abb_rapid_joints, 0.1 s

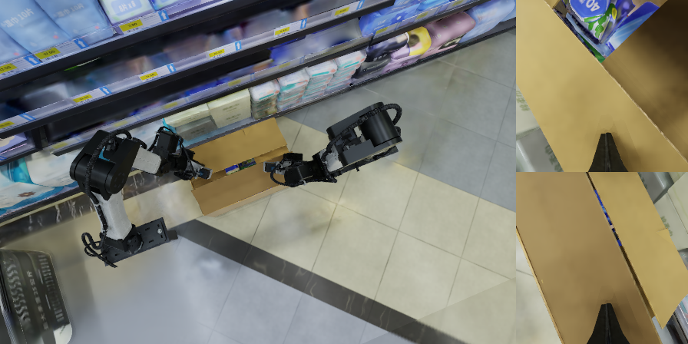R joints 91 111 17 35 27 13, 72 -123 228, 44 48 -76, 88 -41 26, 0. L joints -40 124 37 16 31 90, 184 135 189, -12 -57 -82, -73 61 -32, 0. Camera -93 17 1251, 16 -6 -98, -36 -93 0
T_ROB_R: MoveAbsJ [91.1,111.1,17.3,35.5,26.9,12.7], vmax, fine, tool0;
T_ROB_R: g_MoveTo 0.0;
T_ROB_L: MoveAbsJ [-39.9,124.3,37.4,15.6,30.5,89.6], vmax, fine, tool0;
T_ROB_L: g_MoveTo 0.0;

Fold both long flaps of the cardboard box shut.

T_ROB_R: MoveAbsJ [79.9,116.7,19.4,39.0,11.4,-2.9], vmax, fine, tool0;
T_ROB_L: MoveAbsJ [-41.6,127.3,38.0,14.1,25.2,85.8], vmax, fine, tool0;
